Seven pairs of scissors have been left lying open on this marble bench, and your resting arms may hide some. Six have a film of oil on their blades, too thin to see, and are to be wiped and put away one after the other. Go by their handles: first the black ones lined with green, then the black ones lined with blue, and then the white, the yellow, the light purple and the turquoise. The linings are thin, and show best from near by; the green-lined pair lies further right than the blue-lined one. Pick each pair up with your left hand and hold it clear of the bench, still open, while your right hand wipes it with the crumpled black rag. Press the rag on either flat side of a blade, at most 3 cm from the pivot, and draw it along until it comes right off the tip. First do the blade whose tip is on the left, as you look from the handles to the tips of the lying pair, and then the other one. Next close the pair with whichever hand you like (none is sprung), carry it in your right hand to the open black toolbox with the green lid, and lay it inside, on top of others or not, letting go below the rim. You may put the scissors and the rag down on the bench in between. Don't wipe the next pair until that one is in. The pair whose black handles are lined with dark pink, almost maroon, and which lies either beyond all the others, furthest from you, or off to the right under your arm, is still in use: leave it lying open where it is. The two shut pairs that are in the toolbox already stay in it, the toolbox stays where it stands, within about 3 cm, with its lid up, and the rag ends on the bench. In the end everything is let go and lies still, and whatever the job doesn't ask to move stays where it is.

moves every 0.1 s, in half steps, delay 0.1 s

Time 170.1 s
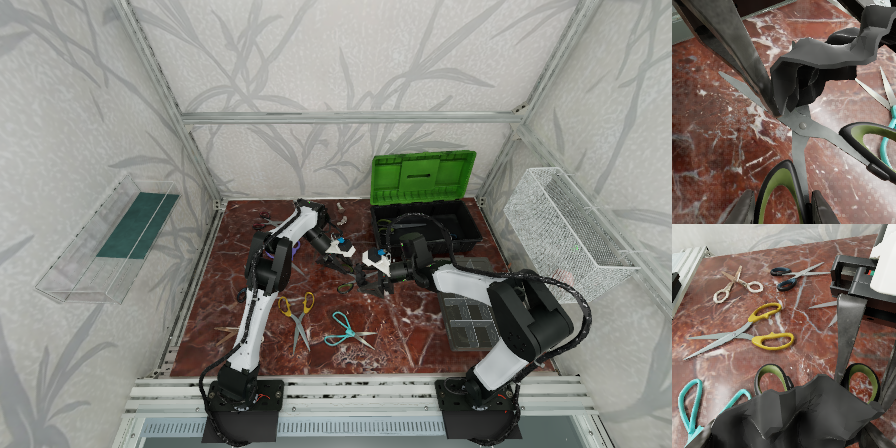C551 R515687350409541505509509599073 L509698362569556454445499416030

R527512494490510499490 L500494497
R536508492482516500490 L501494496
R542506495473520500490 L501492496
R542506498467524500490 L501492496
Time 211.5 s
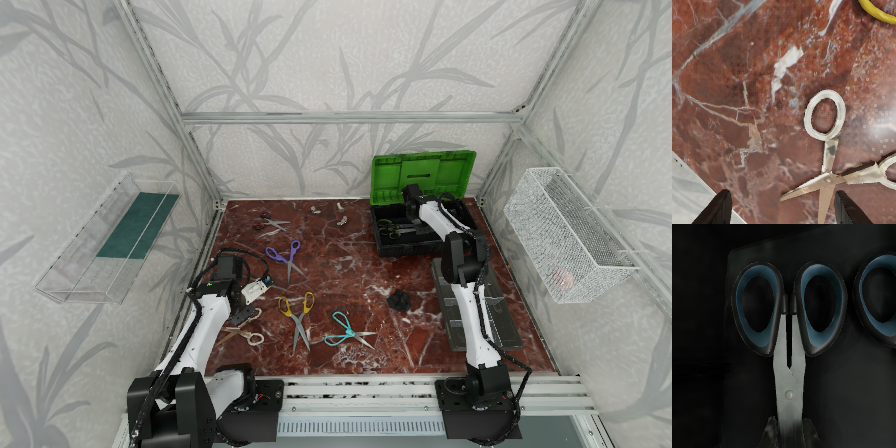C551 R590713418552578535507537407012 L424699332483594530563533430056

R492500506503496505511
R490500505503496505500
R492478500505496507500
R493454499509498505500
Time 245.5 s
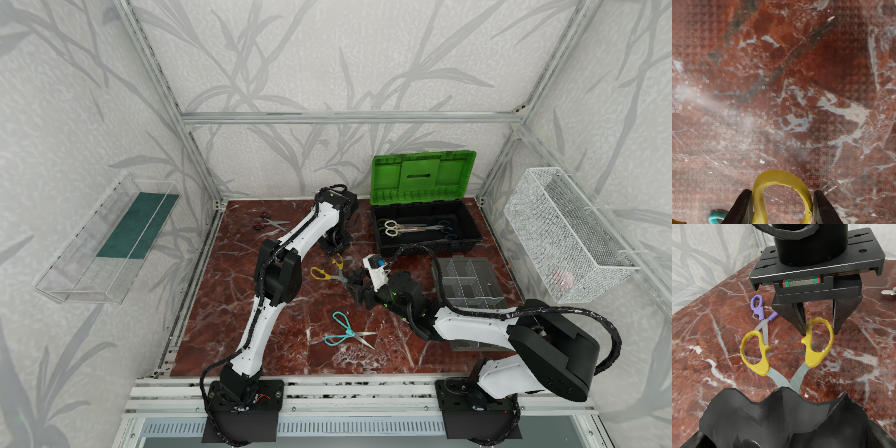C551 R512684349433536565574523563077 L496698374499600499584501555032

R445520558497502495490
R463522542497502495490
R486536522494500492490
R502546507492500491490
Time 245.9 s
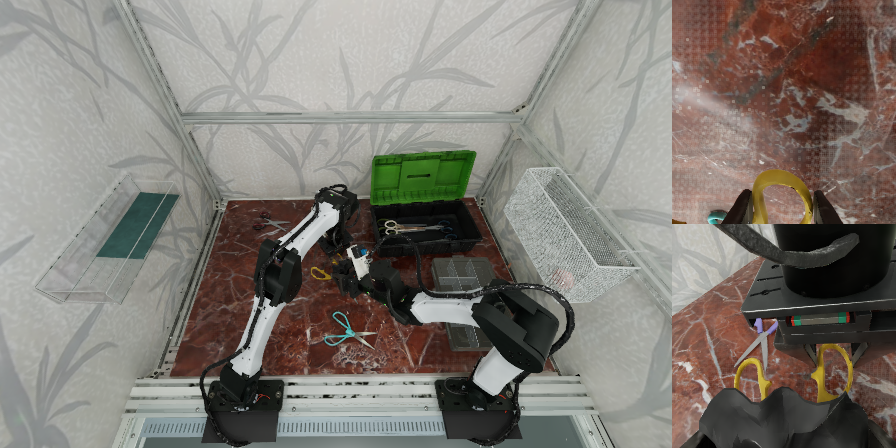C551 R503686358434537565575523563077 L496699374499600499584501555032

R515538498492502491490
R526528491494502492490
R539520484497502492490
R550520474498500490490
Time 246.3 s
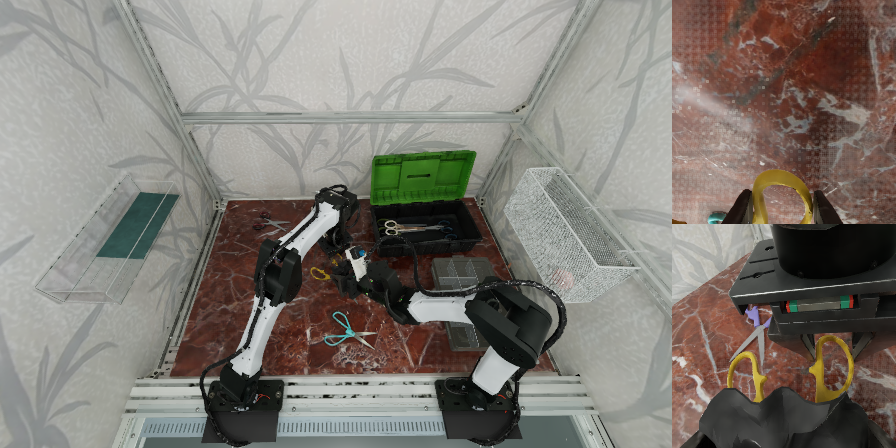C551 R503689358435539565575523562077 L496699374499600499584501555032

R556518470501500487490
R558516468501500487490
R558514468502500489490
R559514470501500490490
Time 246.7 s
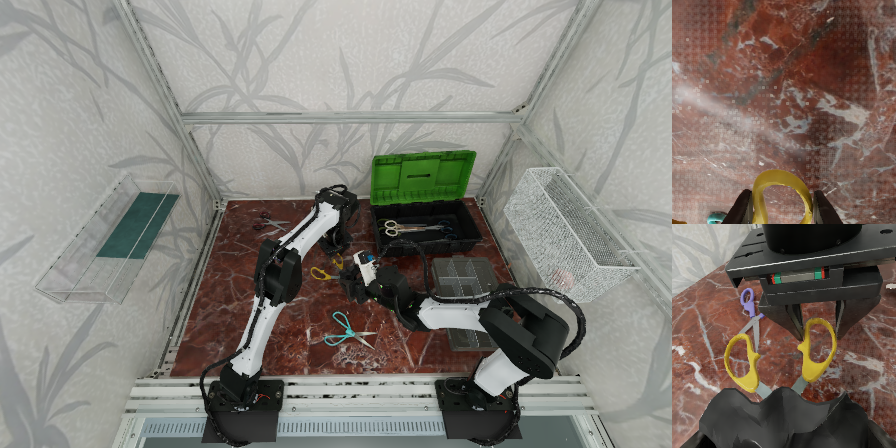C551 R509689354436540565576521562077 L496699374499600500584501555032

R561514471501502490490
R559512473501502493490
R561508468502502494490
R563504465503504497490
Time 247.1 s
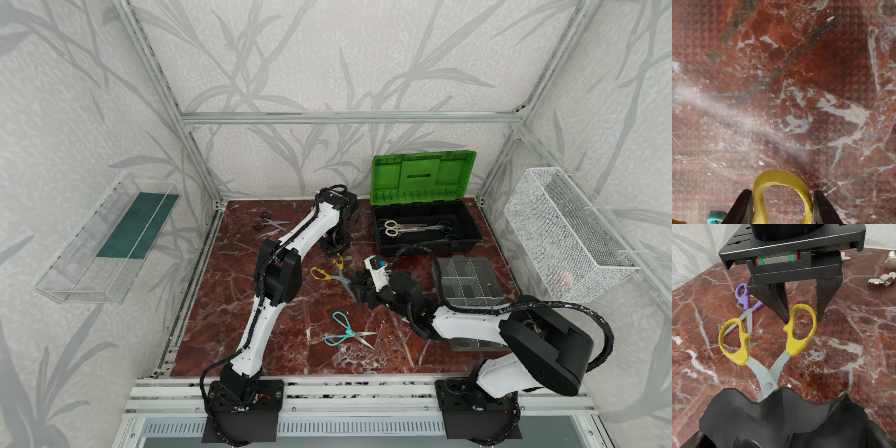C551 R517688350437539567577520561077 L496699374499600499584501555032

R534482474510498498490
R505462488515494498490
R466476505515488489490
R442492518513484482490
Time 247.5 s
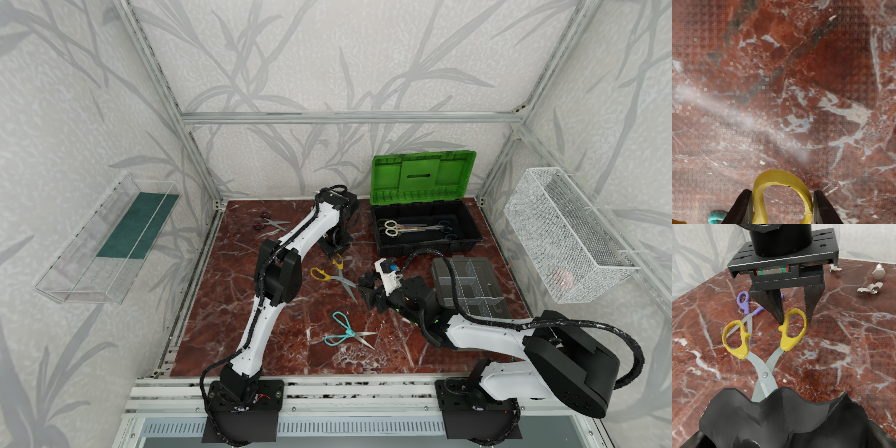C551 R521684347436534569576518562077 L496699374499600499584502555032

R419504524511482478490
R447514514507486480490
R448516513509486481490
R444518515509486481490
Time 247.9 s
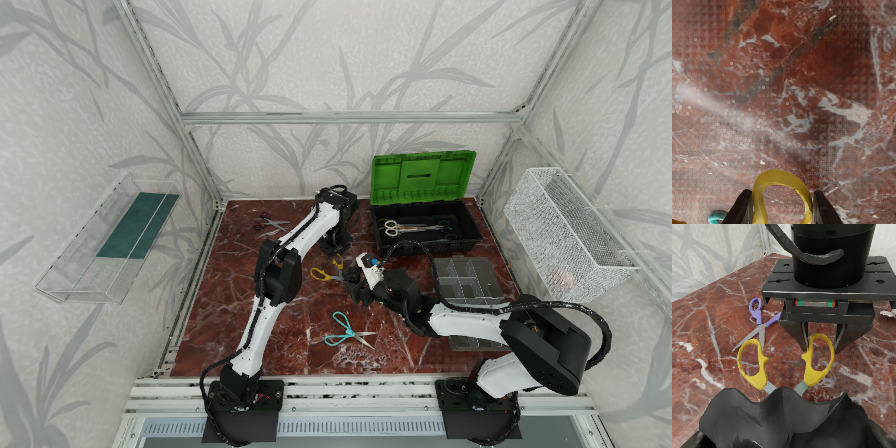C551 R510682351433534566572510568077 L496699374499600499584502555032

R429520520510484480490
R444536515506486478490
R468552506500490479490
R490558494496492480490
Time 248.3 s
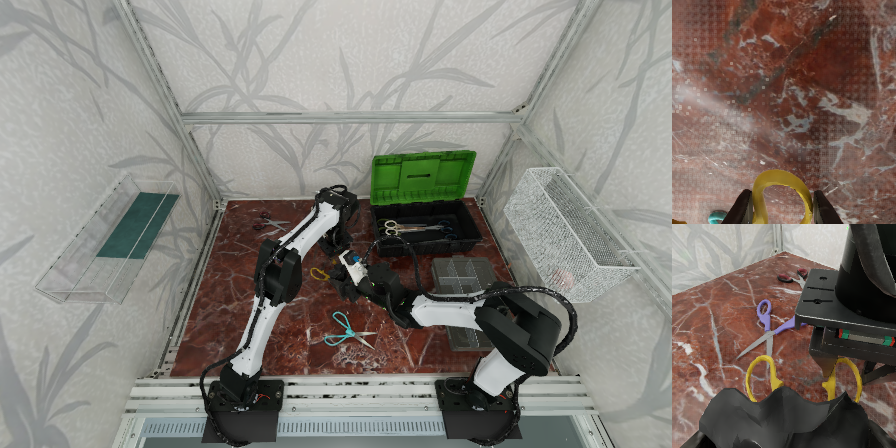C551 R500684355431536563568503573077 L496699374499600499584502555032

R501556484495494482490
R511536475492496491490
R521526468490498496490
R532524464483504501490
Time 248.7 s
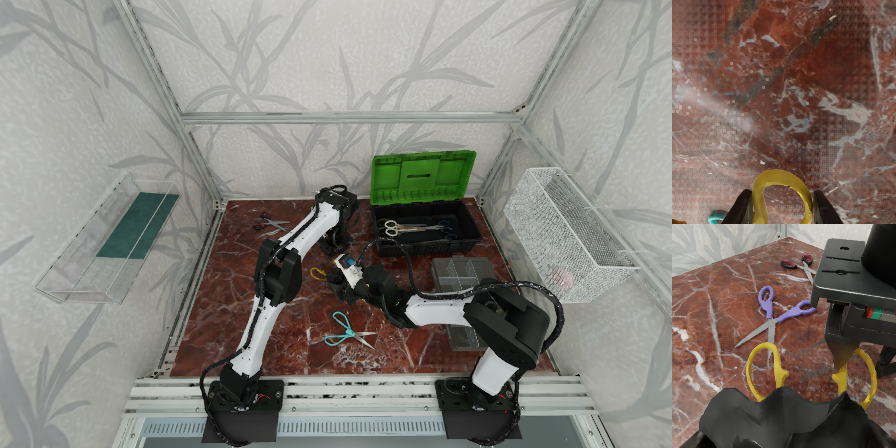C551 R499688354432539562567501574077 L496699374499600499584502555032

R539520460478506507490
R542518459475508510490
R542518459474510511490
R538518454478506507490
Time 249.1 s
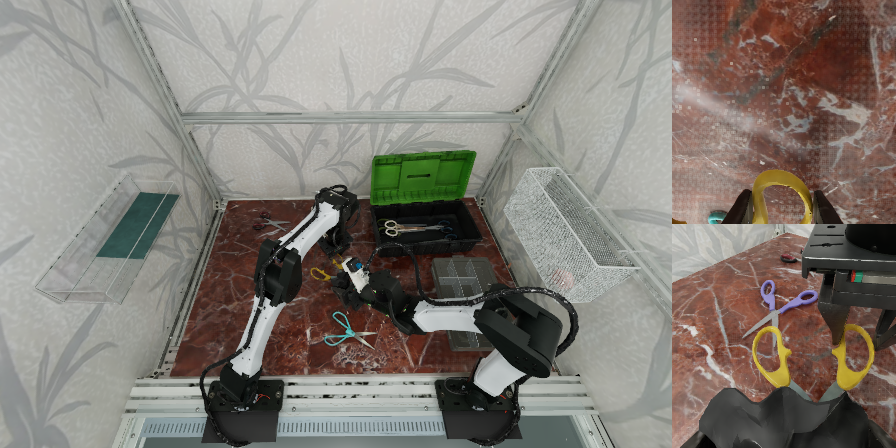C551 R503689349431540561569510571077 L496699374499600499584501555032

R535518448485500502490
R536518444490496499490
R535518443493494496490
R534506444496494499490
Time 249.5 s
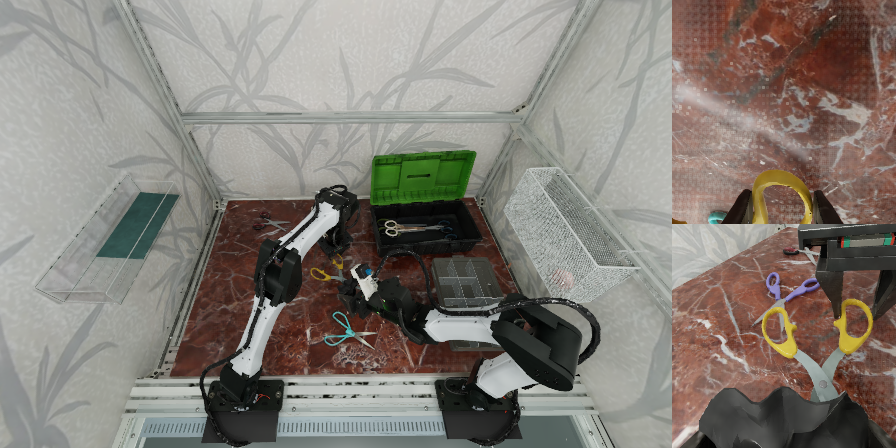C551 R507689343430540559569517570077 L496699374499600499584502555032

R530498449499494501490
R529496456500494503490
R529482462503496505490
R526468464506496511490
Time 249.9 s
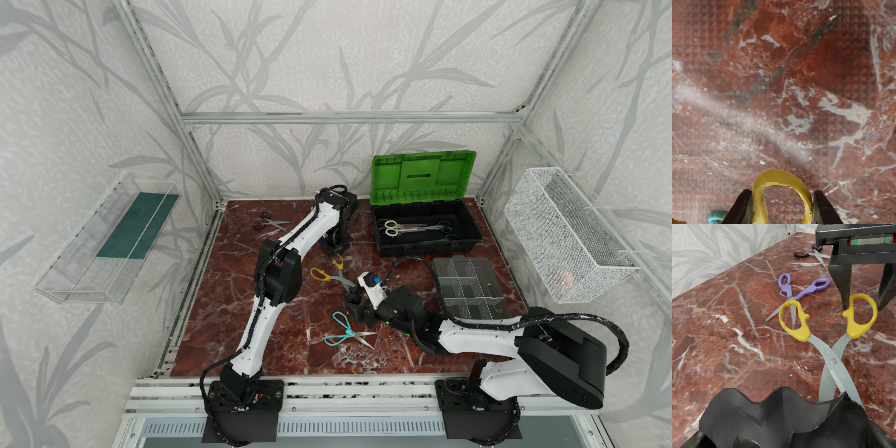C551 R511686336427537558566518573077 L496699374499600499584502555032

R521474473505496507490
R515494484
R511516491
R511526491495498493490
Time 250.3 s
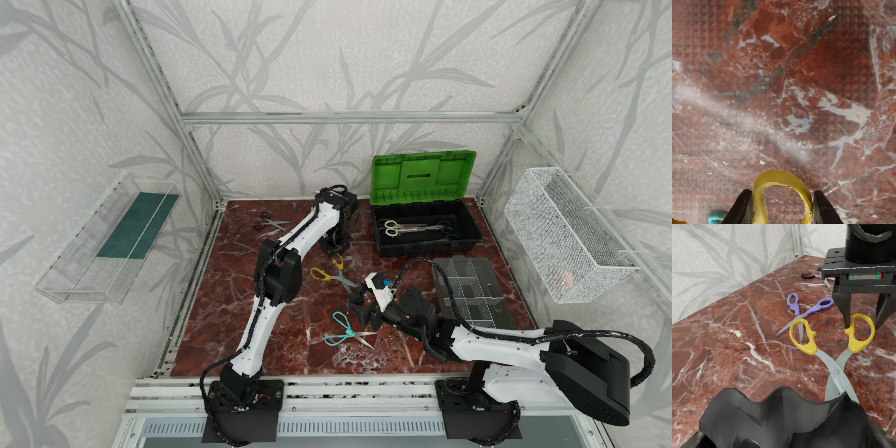C551 R512679333424529558564519574077 L496699374499600499584501555032

R509526490495498493490
R509526490495498493490
R507520493497498495490
R504512496
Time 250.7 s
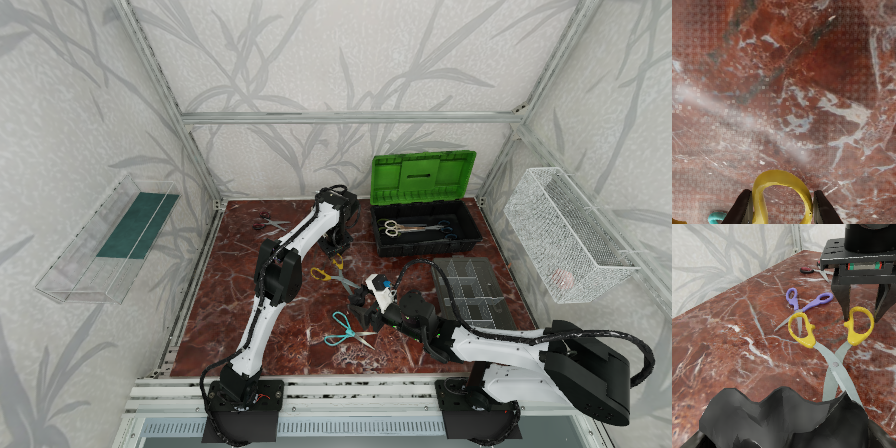C551 R513681332425531558565519574077 L496699374499600499584501555032

R503506497
hold
hold
hold
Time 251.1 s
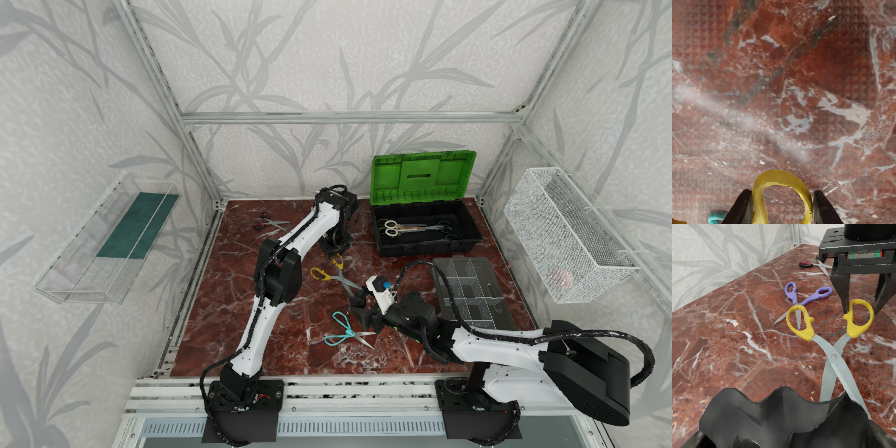C551 R514683332425533558565519574077 L496699374499600499584501555032

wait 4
R520540486483494474490 L514516526510498495490
R541582472463488448490 L527532551519494488490
R569598476445490424490 L529562555519494488490
R590598486433494410490 L521592548512492492490
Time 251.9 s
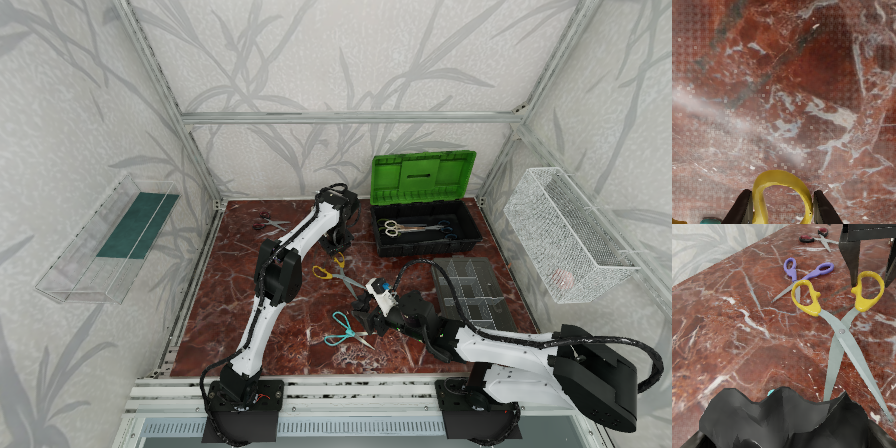C551 R517688330428546552565517574077 L498700377502600504584497555032

R617600495426502394490 L508598524500494500490
R640614491421506381490 L500596508492496506490
R641622481419504380490 L493586499488496508490
R636612474420500386490 L491576495488496508490
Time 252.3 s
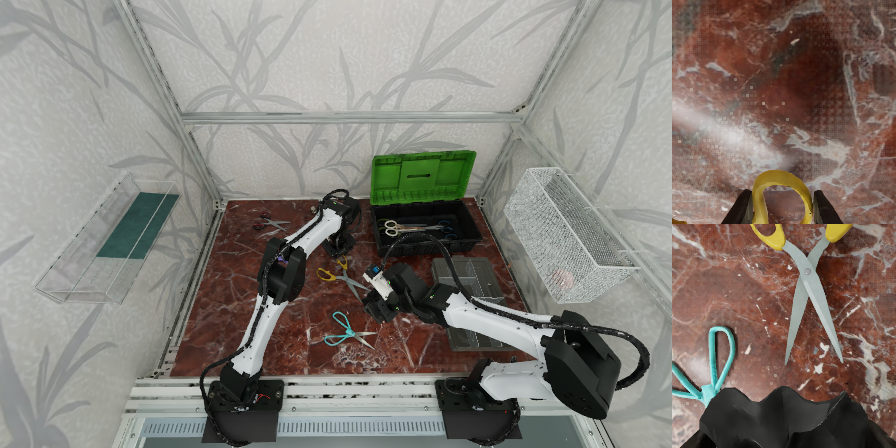C551 R529698336460585533574509567077 L500710380502600504583496555032

R594594476437500417490 L493552499492496506490
R554578484453500447490 L496536502495496503490
R532562483470500468490 L497524503499496501516
R518552489477500477490 L496520502499496501516
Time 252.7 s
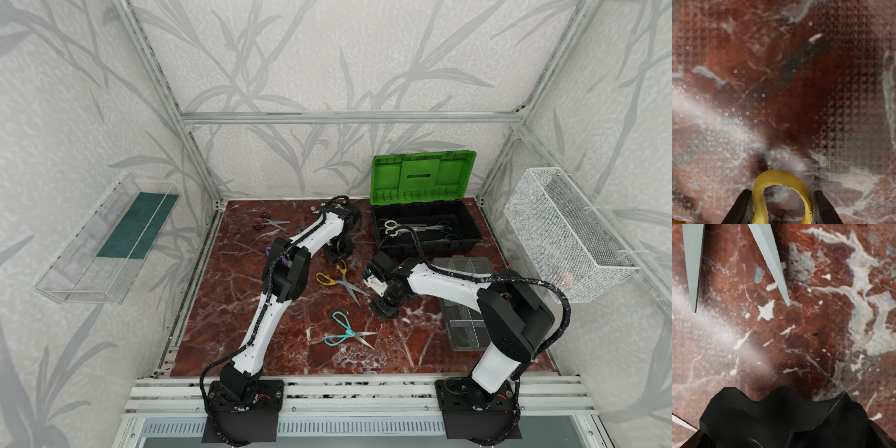C551 R539713336494600506576501565077 L500716379500600501583500555032

R515532492485500484490 L496520502499496501514
R515516492488500487490 L496520502
R516506491491500489517 L500494503501500496500
R516506491491500489517 L507466504506506490500
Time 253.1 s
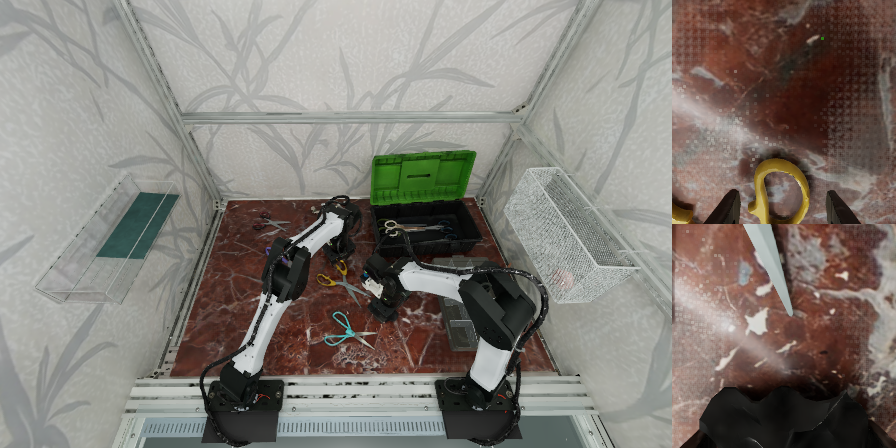C551 R538717336498600502576501565077 L500716379500600501583499556047

R519508488491500489515 L466442505506504487500
R521508489491500489500 L430416507507502483500
R506484500501500501500 L377406506502498483500
R489456512514500515500 L345410506496494486500
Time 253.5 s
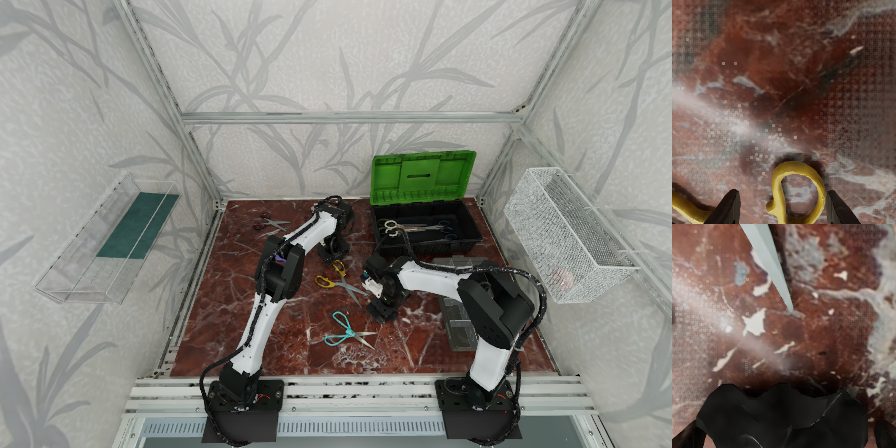C551 R539718336499600500576501565092 L492713378504600498582498557047

R458418532534498533500 L336432501494496489505
R432384549550496550500 L338454489487498491505
R396386571561492557487 L348462487487500491505
R369404587566488561487 L355456494490500491500
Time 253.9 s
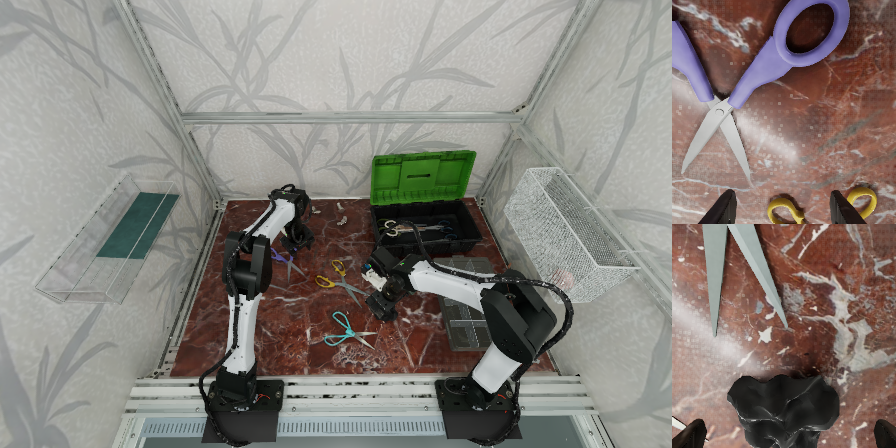C551 R534706341485598516576501565089 L464705381509599496576496565051

R362428586563486556483 L382456510501498496500
R366436584560488553490 L407458527508496500500
R400460561543490539491 L453476517507500501500
R430486534526492525500 L488486505
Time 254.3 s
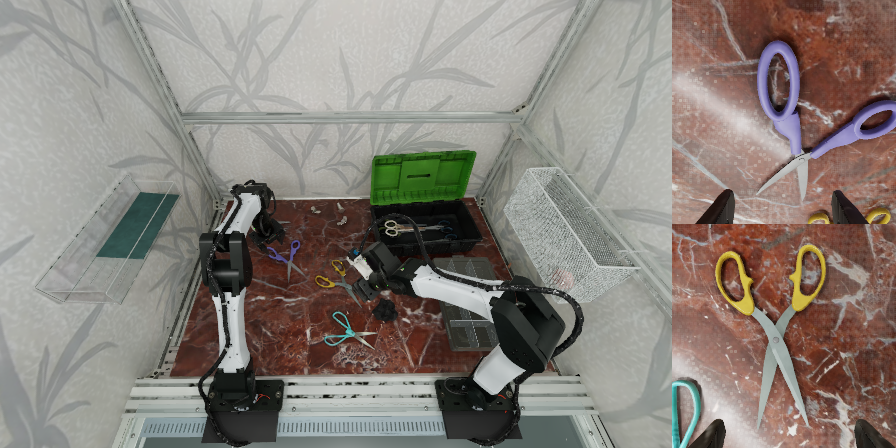C551 R517697352461583539572500569069 L442700384511599497570494571053

R460494515514496515500 L505498494499508499500
R473494506510496509500 L507500495497506500500
R479488505509498508500 L507500495
R483490504509498508500 L507500495
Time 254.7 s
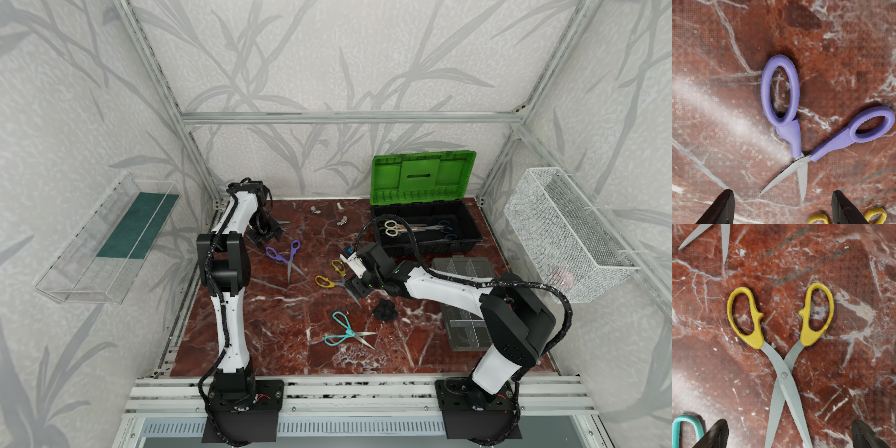C551 R512697355457579543571500571067 L441699385511599498571493570053

R483490504507498507500 L505500497
R483490504506498508500 L504500498
R486490504506498508500
R492494503505500507500
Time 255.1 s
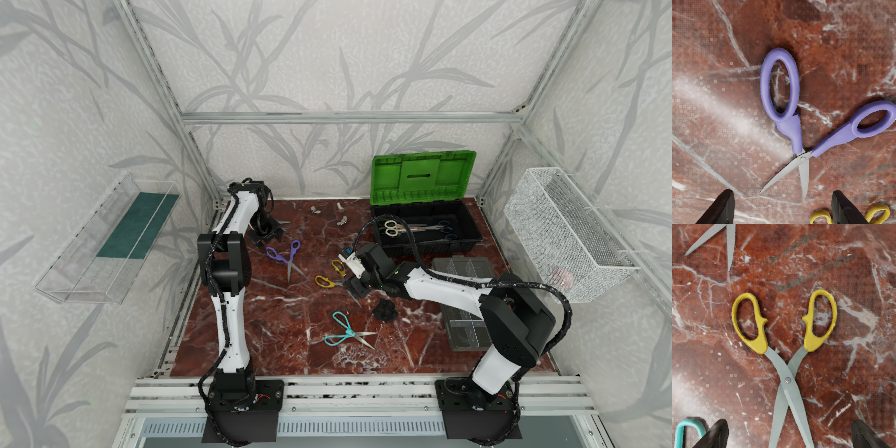C551 R511696355455578544570500571067 L441699384511599497572494569053

R496496502
R496494502
R497494500
hold
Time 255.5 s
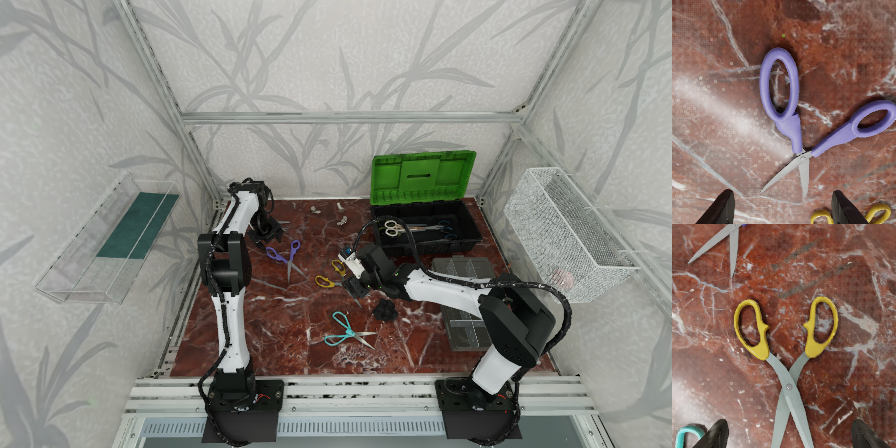C551 R510696356454576545570500572067 L441699384511599497572494569053

hold
hold
R503518500497498495495
R503540500492498491495
R506570500486496485490
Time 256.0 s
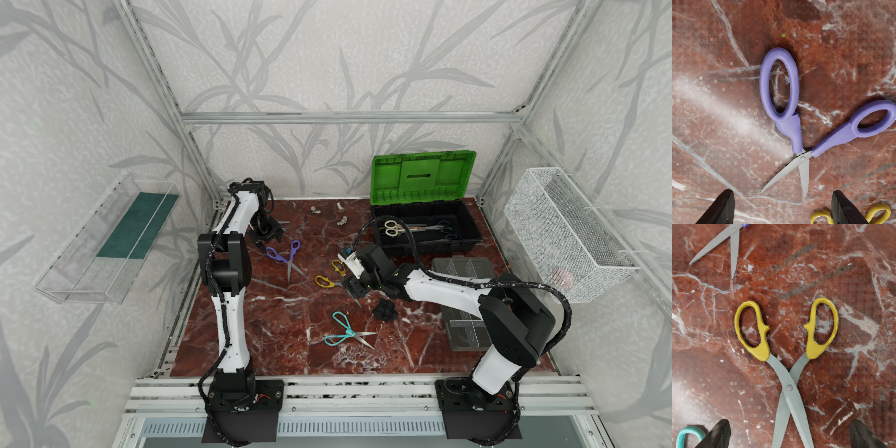C551 R510697356454576545570500572063 L441699384511599497572494569053

R507590501483494480492
R503572503486494485500
R499554504489494488500
R496540507491494492500
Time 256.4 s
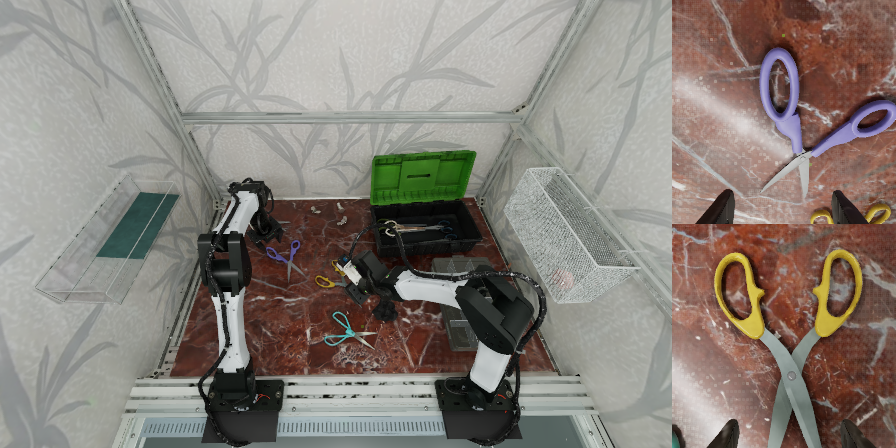C551 R511710354460584538569499573055 L441699384511599497572494569053

R496530507494496495500
R499532504493496493500
R502530504493496493500
R500524506494496495500
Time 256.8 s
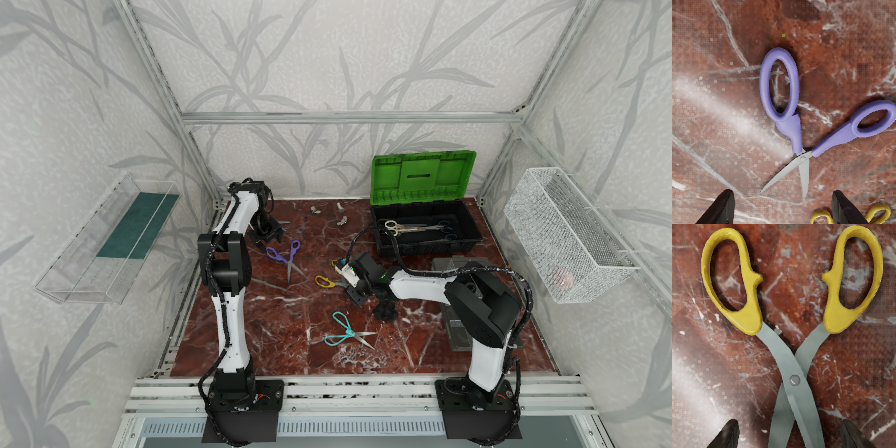C551 R511715354463586535568499573055 L441699384511599497572494569053

R503522503493498496500
R504520501493498496500
R504516501494498498500
R504520501494498495500
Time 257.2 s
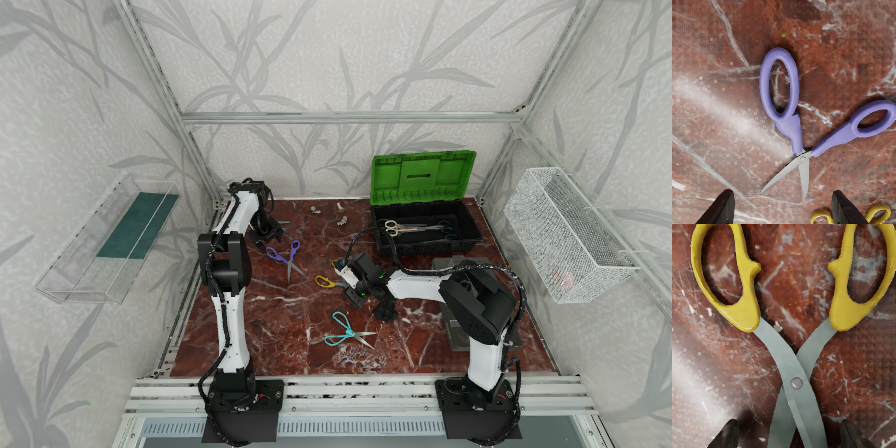C551 R511717354464587534567499574055 L441699384511599497572494569053

R507526498493498493500
R508532497493498493500
R512536495491498492500
R515538492490498491500
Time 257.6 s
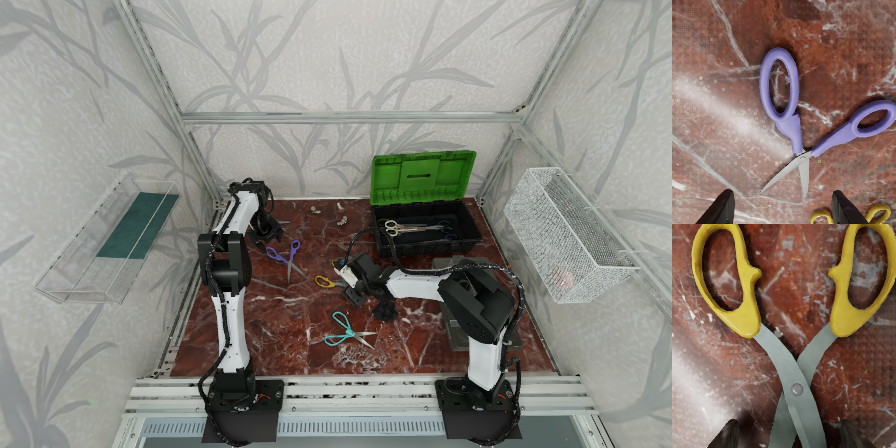C551 R510717355463586534567500574055 L441699384511599497572494569053

R516538491490498491460
R518538489488500489460
R521538489489500488464
R523538489491500486484
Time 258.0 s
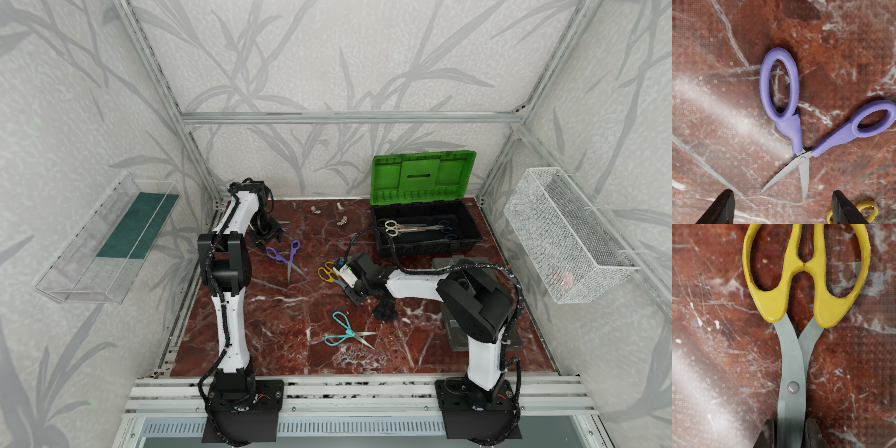C551 R509717355461586533567501575016 L441699384511599497572494569053

R523538489491500486486
R523536489491500486486
R523536489489500488486
R523536489491500486490
R523536489491500486490
R525536487491500486490
R525536487489500488490
R525536487489500488490
R525536487491500486490
R525536487491500486490
R525536487491500486490
R526502486494506492490
R526466486497510497490
R552430490491524495490
R574394499487538494490
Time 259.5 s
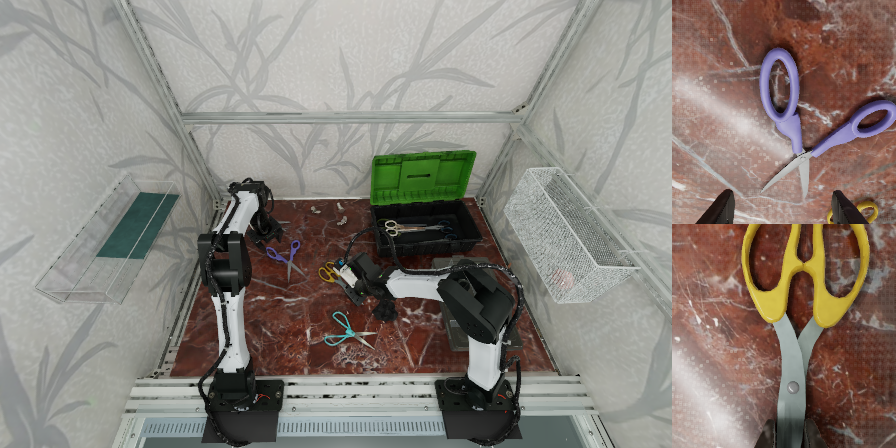C551 R510716354463587533568501574015 L441699384511599497572494569053

R585358531486560495490
R593338558483576495490
R608354580483596498490
R625380585482610500490
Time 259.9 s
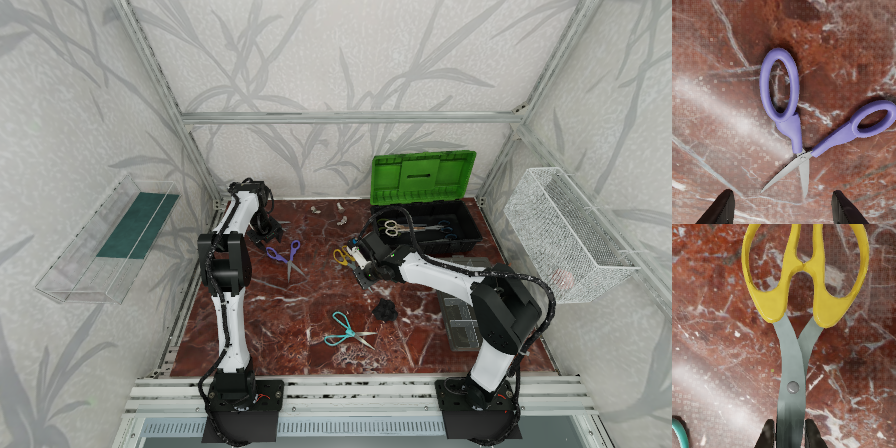C551 R520696361472589537585505552015 L441699384511599497572494569053

R620430570483604501490
R603466559487590502490
R588494546489580501490
R583496545490576499490
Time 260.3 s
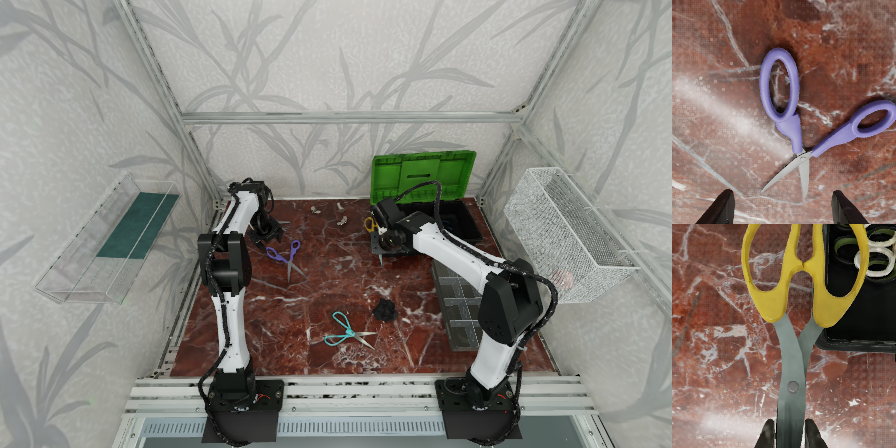C551 R535683375489590543599509506015 L441699384511599497572494569053

R579486552500574500490
R584484559507576501490
R585488557510576501490
R584490559510576501490
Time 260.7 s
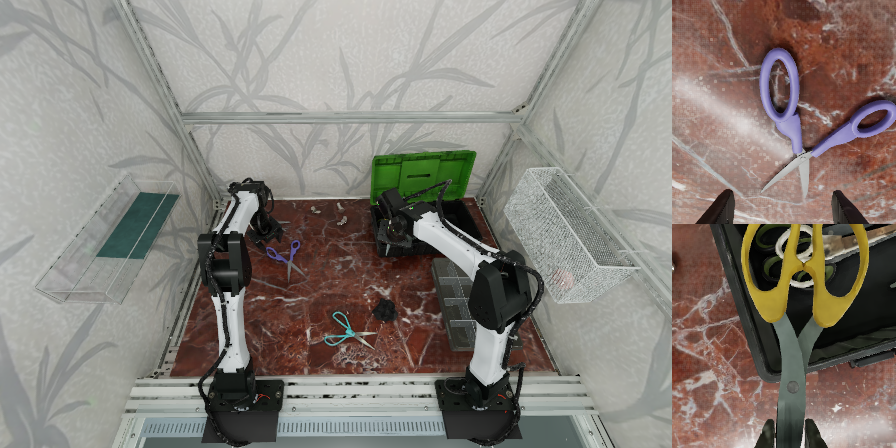C551 R546683383503590542595510472015 L441699384511599497572494569053

R583490560514576502490
R586488560518576500490
R587488559521574500490
R586486560523574502490
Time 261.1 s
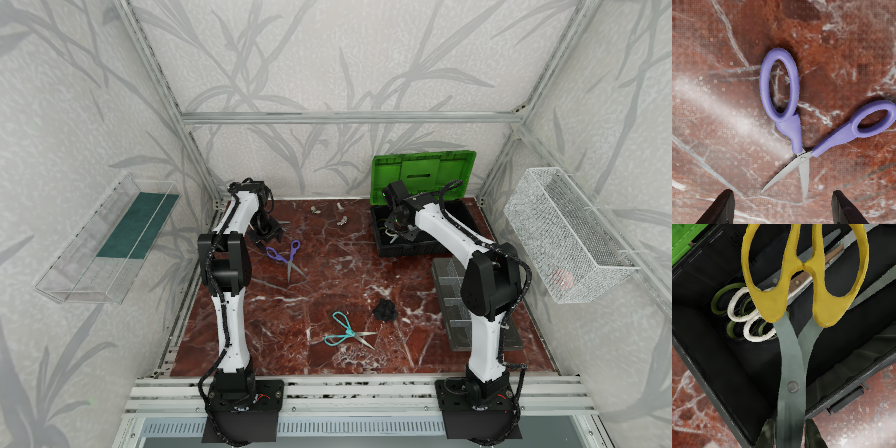C551 R556684392516588544580515441015 L441699384511599497572494569053

R587486562526574501490
R588486560528574501490
R591488557533574500490
R591486554533574500490
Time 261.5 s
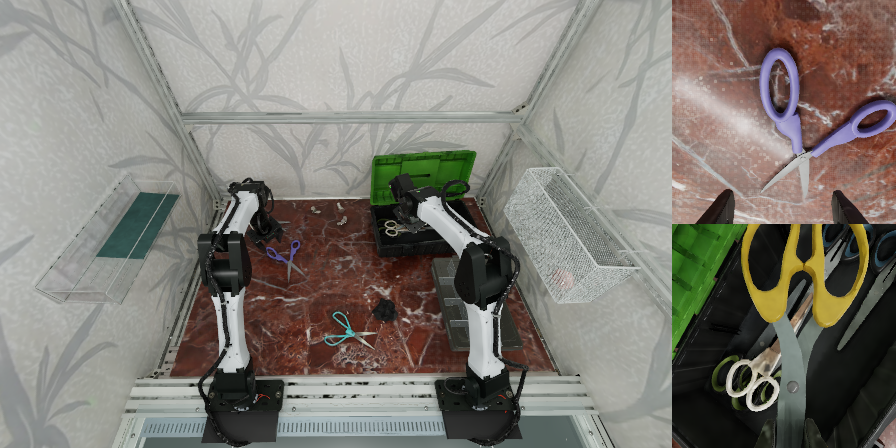C551 R566685402529584546555525420015 L441699384511599497572494569053

R602502569540580501490
R610518584545586500490
R586562560524562494490
R553594531502536491490
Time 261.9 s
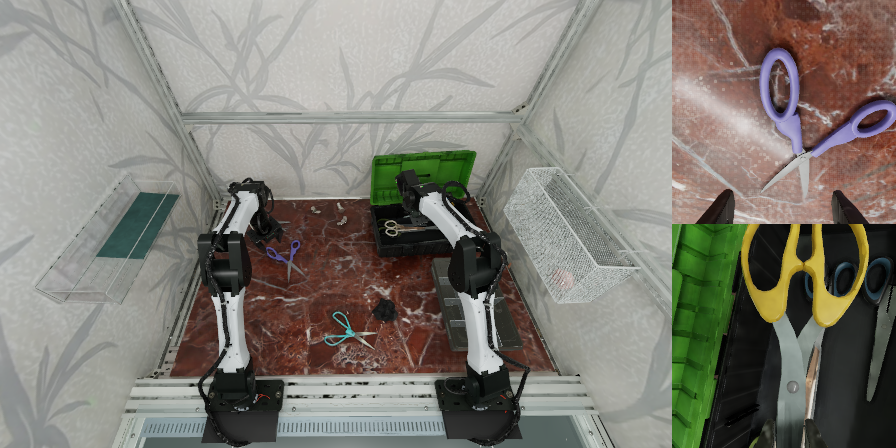C551 R578690414543578545523539411015 L441699384511599497572494569053

R524598503487516491490
R510582498485506490490
R507554498490504491490
R505536497491502492490
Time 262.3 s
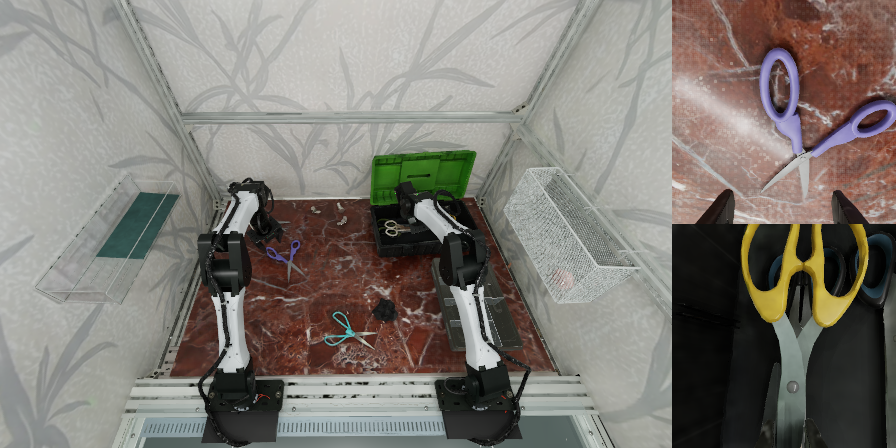C551 R583709415549580535515532407015 L441699384511599497572494569053

R507510498495502493490
R507498498498502493490
R507498495497502495490
R508498494497502495490
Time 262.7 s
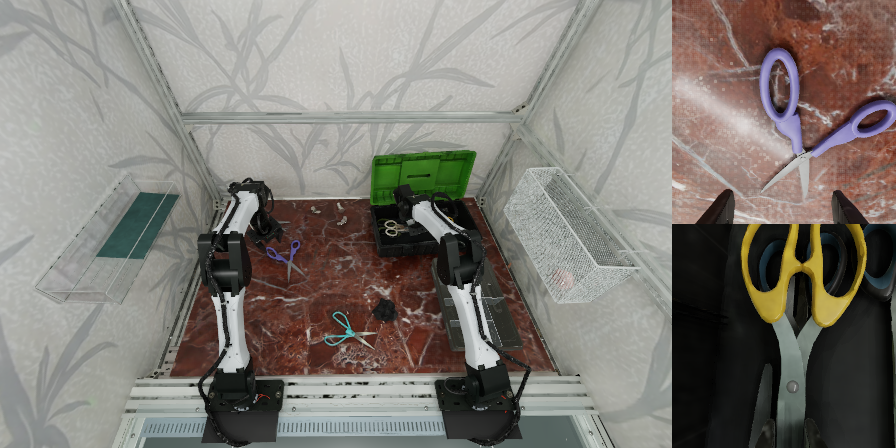C551 R582712416549580534515531406015 L441699384511599497572494569053

R507500493497502495490
R507500493497502495490
R507500493497502495490
R507500495497502495490
R507498495497500495490
R505498497
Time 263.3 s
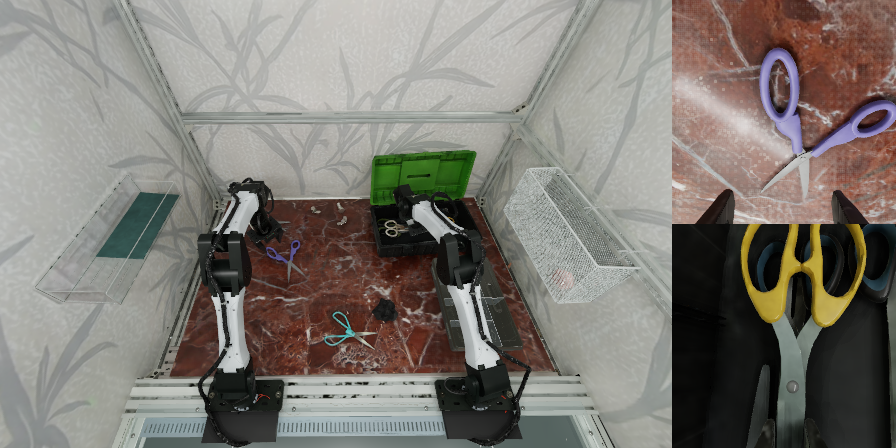C551 R583712415550580533515530406015 L441699384511599497572494569053

R503500497
hold
R500500503504500498514
R496500507506500500513
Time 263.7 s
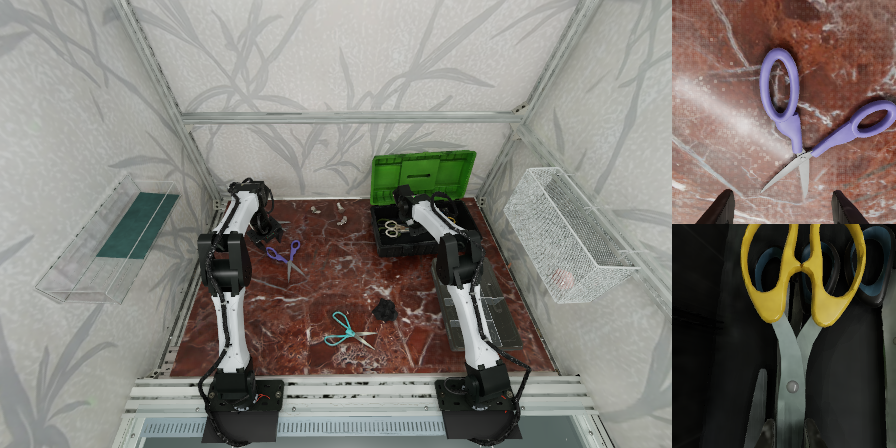C551 R583712415551580533515529406015 L441699384511599497572494569053

R496500507506500500511
R496498507506500502500
R496472504507498504500
R496448502510498504500
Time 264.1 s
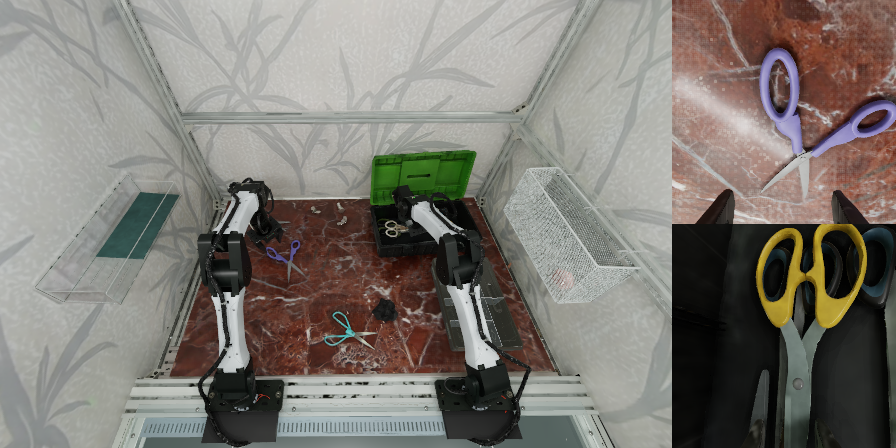C551 R583712415552579533515530406026 L441699384511599497572494569053

R490410494512490508500
R482368490513484512500
R456352453495456512519
R429362418476428508519
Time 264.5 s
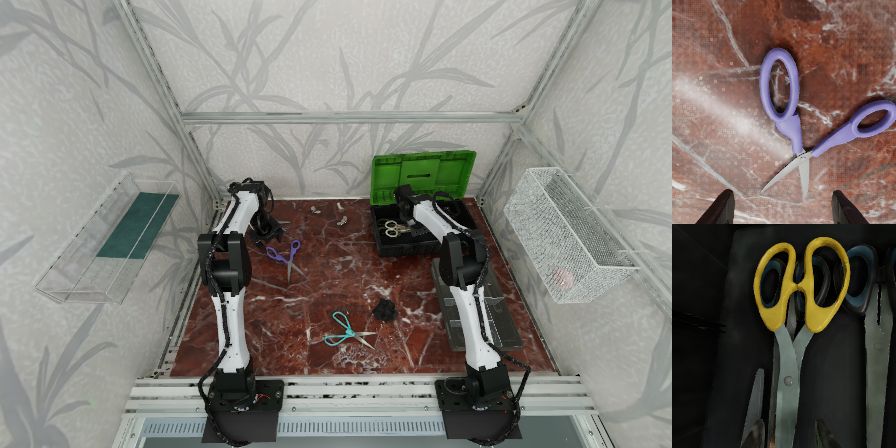C551 R583705412551579535518530406031 L441699384511599497572494569053

R422412393463418505510
R425452398459420504500
R435476410462424504522
R441484416462428504522
